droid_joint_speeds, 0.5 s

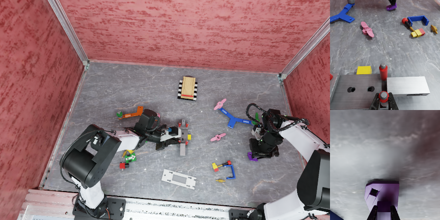R joints -6 103 63 -63 1 -3, 250 -335 32, -22 1 -98, -5 -100 0, 15. L joints -26 109 44 19 54 40, 283 12 48, 0 -90 -43, -100 0 0, 11. Camera 25 54 827, 47 3 -88, 8 -100 1

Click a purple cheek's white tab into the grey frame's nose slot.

[0.23, -0.01, 0.21, -0.11, 0.24, -1.10, 1.00, 0.00, 0.00, 0.00, 0.00, 0.00, 0.00, 1.00]
